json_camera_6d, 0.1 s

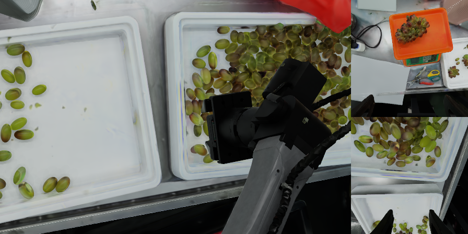R 55 15 991, -39 0 92, 13 99 6, 49. L -534 104 504, -35 -49 80, 93 -5 37, 93. Camera 1054, 39 2 -92
{"right": {"position": [0.055, 0.015, 0.991], "rotation": [0.912, -0.144, 0.385, 0.132, 0.990, 0.057], "gripper": 0.049}, "left": {"position": [-0.534, 0.104, 0.504], "rotation": [0.138, -0.872, -0.469, 0.928, -0.051, 0.368], "gripper": 0.093}}

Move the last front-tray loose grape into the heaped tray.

{"right": {"position": [0.055, 0.017, 0.977], "rotation": [0.919, -0.130, 0.373, 0.114, 0.991, 0.064], "gripper": 0.050}, "left": {"position": [-0.534, 0.104, 0.504], "rotation": [0.138, -0.872, -0.469, 0.928, -0.051, 0.368], "gripper": 0.093}}
